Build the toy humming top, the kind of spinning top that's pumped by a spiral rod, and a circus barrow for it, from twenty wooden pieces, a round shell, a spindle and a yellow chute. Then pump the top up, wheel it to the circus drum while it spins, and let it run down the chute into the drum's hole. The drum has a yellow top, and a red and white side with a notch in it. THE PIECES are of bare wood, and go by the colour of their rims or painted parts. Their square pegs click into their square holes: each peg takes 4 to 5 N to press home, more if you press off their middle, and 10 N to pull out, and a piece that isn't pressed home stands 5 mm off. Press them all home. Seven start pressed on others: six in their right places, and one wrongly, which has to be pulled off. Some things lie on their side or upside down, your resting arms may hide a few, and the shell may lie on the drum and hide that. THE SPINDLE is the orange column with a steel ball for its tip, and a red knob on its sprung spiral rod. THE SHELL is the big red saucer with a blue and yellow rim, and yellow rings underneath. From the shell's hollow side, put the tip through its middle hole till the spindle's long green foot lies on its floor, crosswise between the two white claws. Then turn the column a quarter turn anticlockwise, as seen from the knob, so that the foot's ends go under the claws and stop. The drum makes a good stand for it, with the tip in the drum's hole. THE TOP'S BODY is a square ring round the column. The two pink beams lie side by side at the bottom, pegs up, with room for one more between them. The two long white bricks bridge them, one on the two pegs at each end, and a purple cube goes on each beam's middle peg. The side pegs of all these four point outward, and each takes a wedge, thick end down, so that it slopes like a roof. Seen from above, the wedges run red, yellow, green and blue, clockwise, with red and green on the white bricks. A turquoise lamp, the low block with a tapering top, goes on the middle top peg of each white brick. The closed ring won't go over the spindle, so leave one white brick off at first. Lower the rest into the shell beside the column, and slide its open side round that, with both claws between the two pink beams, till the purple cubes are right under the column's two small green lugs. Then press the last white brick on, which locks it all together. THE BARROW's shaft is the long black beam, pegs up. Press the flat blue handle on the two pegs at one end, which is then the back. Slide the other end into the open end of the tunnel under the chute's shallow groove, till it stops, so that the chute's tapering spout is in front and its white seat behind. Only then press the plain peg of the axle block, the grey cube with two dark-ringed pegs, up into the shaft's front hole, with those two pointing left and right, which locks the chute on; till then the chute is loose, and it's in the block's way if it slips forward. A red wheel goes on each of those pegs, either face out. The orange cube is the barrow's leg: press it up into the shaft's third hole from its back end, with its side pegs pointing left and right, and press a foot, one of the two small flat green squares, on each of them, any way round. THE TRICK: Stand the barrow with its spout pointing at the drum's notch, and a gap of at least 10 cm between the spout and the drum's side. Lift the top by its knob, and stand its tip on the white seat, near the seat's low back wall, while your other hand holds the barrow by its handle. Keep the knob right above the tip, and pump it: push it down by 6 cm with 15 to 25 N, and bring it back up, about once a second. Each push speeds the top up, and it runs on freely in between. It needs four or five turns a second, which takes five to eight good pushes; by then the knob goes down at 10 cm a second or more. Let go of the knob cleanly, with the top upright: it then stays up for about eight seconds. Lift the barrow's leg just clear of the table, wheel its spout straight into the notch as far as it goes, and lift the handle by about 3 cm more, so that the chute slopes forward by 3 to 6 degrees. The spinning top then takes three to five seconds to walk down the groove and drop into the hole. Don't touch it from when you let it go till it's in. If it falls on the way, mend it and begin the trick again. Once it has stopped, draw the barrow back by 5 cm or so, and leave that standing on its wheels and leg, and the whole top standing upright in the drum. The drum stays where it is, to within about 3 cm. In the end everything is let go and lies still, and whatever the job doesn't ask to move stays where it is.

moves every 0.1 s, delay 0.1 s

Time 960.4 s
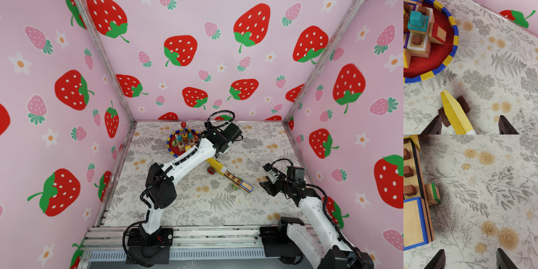C551 R580705338461573556578494562049 L516670374494575566591477534056

R470508474500481508500 L474474527520505511500
R473508475500483508500 L474480522518504511500
R476508480499486507500 L469477520519503512500
R479508485498489506500 L468475519520502512500
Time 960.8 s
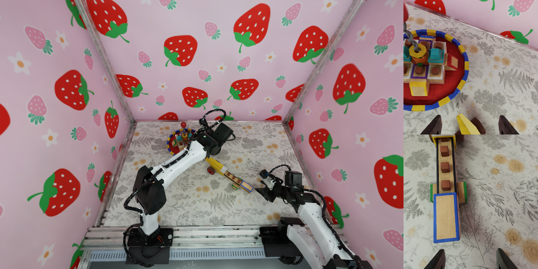C551 R573707332449569551567495574049 L505665378489563577595484527056

R480508488498490506500 L466478517519501512500
R486505492499493505500 L463479515519500512500
R490502495499496504500 L463480512519499512500
R492500496499497504500 L463483509518498513500
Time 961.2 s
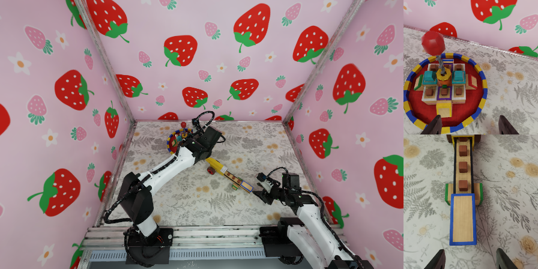C551 R570709330444568548563497578049 L492664378482551584597494524056

R493501496499497503500 L476482511515498509500
R494502495498498503500 L484486519512499506500
R494502495498498503500 L489491525510499504500
R495502496498498503500 L488498526508499503500
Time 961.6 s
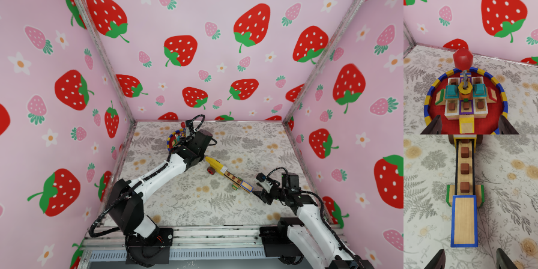C551 R569709329443568547561497579049 L483662380477542588597500525056

R497501497498499503500 L491500524507499503500
R498500499 L497498520506500501500
L501498520505501501500
L502501520504502500500
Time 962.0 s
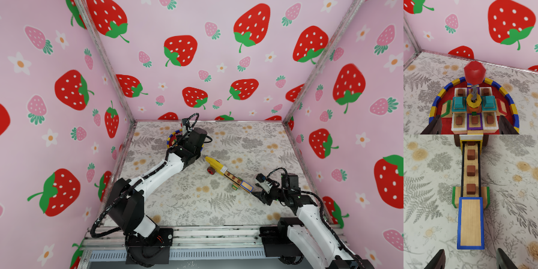C551 R568708329441566546560499580049 L480662383474538589596501527056

L503503520503502500500
L504504521
L506505520
L506504521501503500500
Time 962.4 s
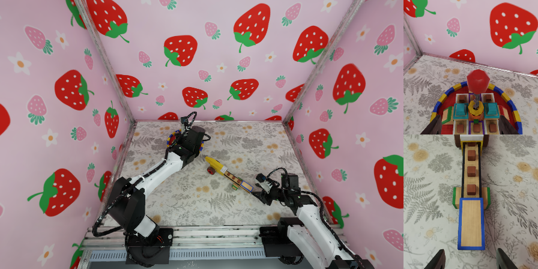C551 R568708328441566546560499580049 L478662386473537589596502528056

L506501519502503500500
L507498517503503499500
L509495515504502498500
L509495514504502498500
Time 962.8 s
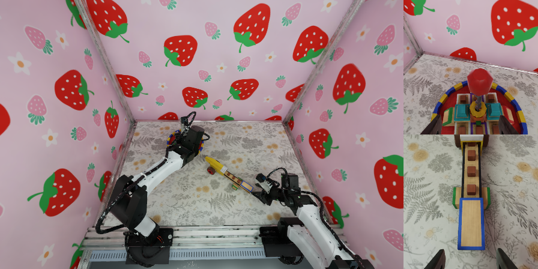C551 R568708328441566546560499580049 L477664387473538588596504528056

L509495514504502498500
L509495514504502498500
L508494512503502498500
L505493508503502498500
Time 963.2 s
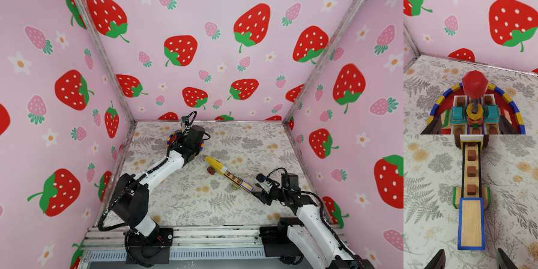C551 R568708328441566546560499580049 L479664389474538589596503527056

L502493505503501498500
L501496502
hold
hold
